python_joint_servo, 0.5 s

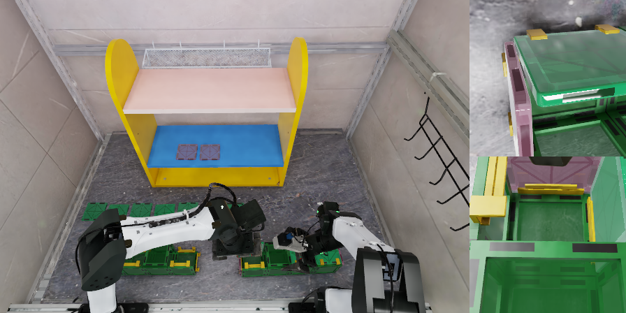R joints -6 77 32 -55 -47 -102, 157 -195 77, -3 74 -67, 100 5 0, 81. L joints -65 111 84 -54 7 -66, 151 -67 103, -3 -22 -97, 1 -97 22, 93. Camera -123 -52 888, 64 0 -77, -1 -100 -1
right.servo_j([-0.099, 1.341, 0.563, -0.961, -0.817, -1.787])
right.gripper.move(0.081)
left.servo_j([-1.128, 1.929, 1.468, -0.940, 0.123, -1.152])
left.gripper.move(0.093)

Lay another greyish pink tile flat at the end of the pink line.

right.gripper.move(0.068)
left.servo_j([-1.135, 1.937, 1.374, -0.871, 0.074, -1.185])
